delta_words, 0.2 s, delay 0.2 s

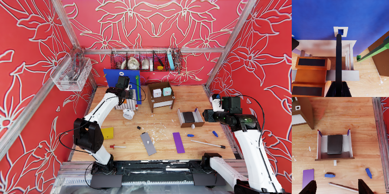R 368 594 384, -1 77 64, 100 0 1, 59. L -137 627 582, 5 74 67, 100 0 -8, 8. Camera 862, -1 75 66, 100 1 0

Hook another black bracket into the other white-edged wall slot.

R right 0 tipaway 0 open 1 L right 4 down 2 away 7 tipaway 0 close 8
